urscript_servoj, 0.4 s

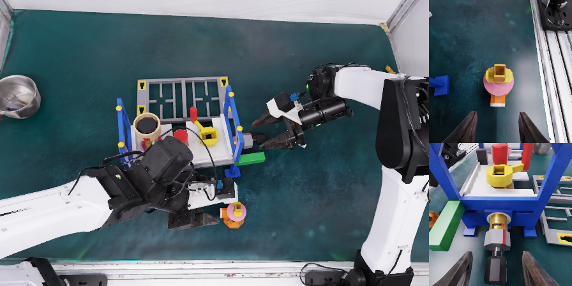R joints 5 128 83 -65 -65 -109, 335 -127 64, -21 90 -39, 98 20 -7, 59. L joints -51 84 39 -8 29 29, 154 -9 79, -3 -72 -70, -100 1 3, 44. Camera -14 21 724, 44 -5 -90, -2 -100 5
servoj([0.0799, 2.2285, 1.4423, -1.1371, -1.1402, -1.9102]) # right
rq_move(93) # right
servoj([-0.8858, 1.4617, 0.6769, -0.1392, 0.4986, 0.5125]) # left
rq_move(134) # left

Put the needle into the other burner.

rq_move(92) # right
servoj([-0.8827, 1.4583, 0.6964, -0.1604, 0.5108, 0.5253]) # left
rq_move(132) # left
